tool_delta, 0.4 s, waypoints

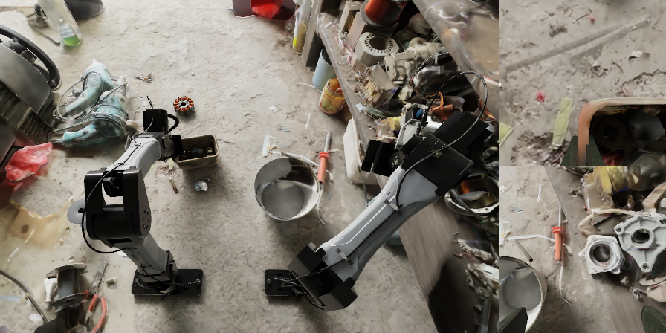R 329 528 319, 15 80 57, 96 1 -27, 92. L -253 781 509, -4 87 49, 97 -9 23, 8. Camera 858, 1 87 49, 100 -2 0

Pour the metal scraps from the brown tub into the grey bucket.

R500500500500500500500 L516505486498506499492
